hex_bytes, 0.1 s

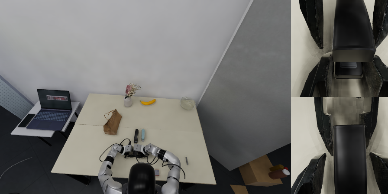R -41 1032 343, -61 79 5, 8 0 100, 50. L -58 1048 344, 86 50 -6, -6 -1 -100, 32. Camera 1057, 2 74 68, 100 -2 0

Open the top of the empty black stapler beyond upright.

7FB806801800800800627800800800800800800FFF
